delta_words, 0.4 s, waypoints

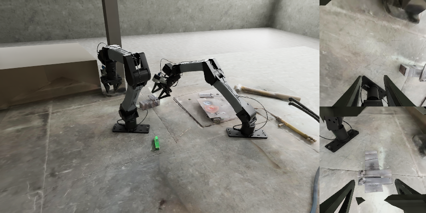R -22 607 1143, -73 57 -38, -47 -2 88, 91. L -277 520 1032, -13 97 18, 79 0 61, 49. Camera 675, 0 52 85, 100 0 0

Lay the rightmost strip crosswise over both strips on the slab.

R left 3 down 5 away 3 tipaway 1 tipleft 1 open 1 L near 1 cw 1 open 1
